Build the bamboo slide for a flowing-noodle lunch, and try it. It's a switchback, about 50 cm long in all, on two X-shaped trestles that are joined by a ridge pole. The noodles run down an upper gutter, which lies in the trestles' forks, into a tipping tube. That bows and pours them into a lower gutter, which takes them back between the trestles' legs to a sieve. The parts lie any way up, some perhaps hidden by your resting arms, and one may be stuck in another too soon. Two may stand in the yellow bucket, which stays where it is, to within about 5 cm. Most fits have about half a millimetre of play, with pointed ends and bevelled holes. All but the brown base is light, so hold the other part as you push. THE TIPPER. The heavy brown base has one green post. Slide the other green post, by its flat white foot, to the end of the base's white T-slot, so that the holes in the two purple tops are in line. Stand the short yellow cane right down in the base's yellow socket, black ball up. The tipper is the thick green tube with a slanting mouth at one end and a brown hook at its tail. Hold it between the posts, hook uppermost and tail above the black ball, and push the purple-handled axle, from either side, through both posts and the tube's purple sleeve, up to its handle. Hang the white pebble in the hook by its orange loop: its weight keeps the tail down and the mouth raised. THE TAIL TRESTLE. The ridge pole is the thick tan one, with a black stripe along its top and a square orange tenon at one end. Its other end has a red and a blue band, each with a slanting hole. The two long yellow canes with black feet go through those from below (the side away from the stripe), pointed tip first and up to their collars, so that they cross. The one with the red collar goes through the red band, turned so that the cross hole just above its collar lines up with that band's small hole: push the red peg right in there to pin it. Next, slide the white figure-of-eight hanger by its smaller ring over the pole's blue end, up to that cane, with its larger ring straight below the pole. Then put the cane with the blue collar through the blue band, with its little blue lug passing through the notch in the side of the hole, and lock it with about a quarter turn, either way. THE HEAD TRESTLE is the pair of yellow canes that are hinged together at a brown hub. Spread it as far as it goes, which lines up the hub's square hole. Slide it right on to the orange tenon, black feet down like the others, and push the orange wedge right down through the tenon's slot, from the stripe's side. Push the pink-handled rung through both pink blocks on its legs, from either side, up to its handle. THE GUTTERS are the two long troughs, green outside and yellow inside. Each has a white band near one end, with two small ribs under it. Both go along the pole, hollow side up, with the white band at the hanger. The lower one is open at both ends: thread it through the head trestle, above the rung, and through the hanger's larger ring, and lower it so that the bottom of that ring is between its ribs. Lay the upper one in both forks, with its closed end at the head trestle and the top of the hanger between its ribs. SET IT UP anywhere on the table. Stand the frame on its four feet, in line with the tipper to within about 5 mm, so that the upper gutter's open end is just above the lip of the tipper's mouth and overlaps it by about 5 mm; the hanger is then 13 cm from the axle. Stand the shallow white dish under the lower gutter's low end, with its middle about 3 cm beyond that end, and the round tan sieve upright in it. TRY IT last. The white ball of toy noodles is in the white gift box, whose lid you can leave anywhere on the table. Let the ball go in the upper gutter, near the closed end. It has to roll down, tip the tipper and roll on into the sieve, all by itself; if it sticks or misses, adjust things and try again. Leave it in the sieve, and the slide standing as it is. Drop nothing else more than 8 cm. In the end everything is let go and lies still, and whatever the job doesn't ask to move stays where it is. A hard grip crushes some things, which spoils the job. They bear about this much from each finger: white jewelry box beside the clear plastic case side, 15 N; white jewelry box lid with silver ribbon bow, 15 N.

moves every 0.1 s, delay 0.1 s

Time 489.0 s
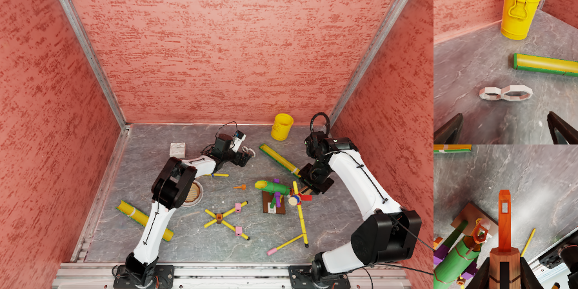C551 R584681341501600497562497422028 L532709411565549557571486431093

R498508489497523511490
R497508488497523511490
R497508487497523511490
R496508487497524511490
